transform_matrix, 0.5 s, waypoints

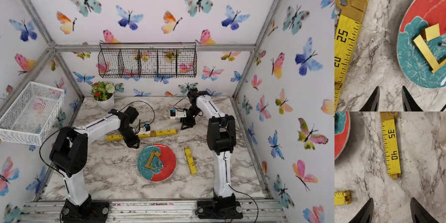R 427 -158 88, -5 40 -91, 100 0 -5, 54. L 309 105 71, -5 -23 -97, -87 -47 16, 35. Camera -121 -63 884, 63 -1 -77, -1 -100 0
right matrix: 0.025 0.999 -0.048 0.427 0.915 -0.004 0.403 -0.158 0.402 -0.054 -0.914 0.088; gripper: 0.054
left matrix: 0.495 -0.867 -0.051 0.309 -0.851 -0.472 -0.228 0.105 0.174 0.156 -0.972 0.071; gripper: 0.035

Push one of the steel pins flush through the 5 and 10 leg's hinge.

right matrix: 0.025 0.999 -0.047 0.427 0.915 -0.004 0.403 -0.158 0.402 -0.053 -0.914 0.088
left matrix: 0.981 -0.182 0.062 0.238 -0.179 -0.983 -0.042 -0.009 0.068 0.030 -0.997 0.081; gripper: 0.024
